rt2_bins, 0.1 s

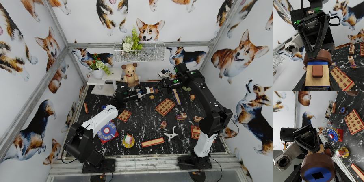R 336 -61 356, -8 95 -32, 25 -29 -92, 51. L 336 -28 345, 31 -95 -2, -80 -25 -55, 31. Camera -130 71 884, 65 -2 -76, -3 -100 0

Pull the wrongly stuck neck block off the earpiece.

0 128 128 128 128 128 128 230 128 128 128 128 128 128 255
